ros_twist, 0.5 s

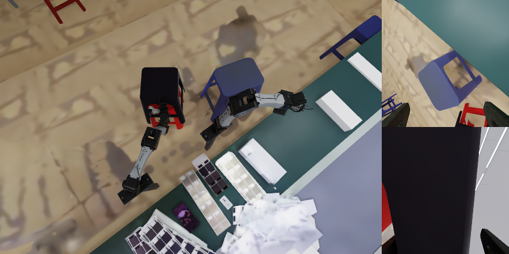R -447 160 -127, -91 41 4, 2 -4 100, 92. L 123 703 136, -14 53 -83, 51 -68 -52, 92. Camera 170 -24 1270, -21 16 -96, 60 80 0

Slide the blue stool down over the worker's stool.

right_twist: {linear: {x: 0.000, y: -0.001, z: 0.000}, angular: {x: -0.01, y: -0.01, z: 0.00}}
right_gripper: {position: 0.092}
left_twist: {linear: {x: -0.194, y: 0.161, z: -0.138}, angular: {x: 0.25, y: 0.39, z: 0.36}}
left_gripper: {position: 0.092}
